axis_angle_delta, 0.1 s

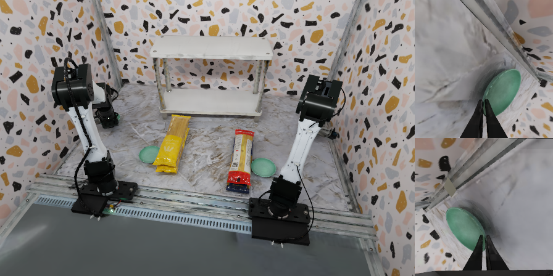R 423 -461 22, 43 -22 -87, -78 40 -49, 6. L 355 457 24, 41 27 -87, 73 48 49, 5. Camera -476 -133 770, 73 11 -68, 15 -99 0

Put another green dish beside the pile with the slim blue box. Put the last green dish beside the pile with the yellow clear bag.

right position: 0.1 0.0 -0.8; rotation: 0.43 0.90 0.03 0.9; gripper: 0.0
left position: -0.3 -0.2 -0.8; rotation: -0.44 0.85 0.28 1.8; gripper: 0.0
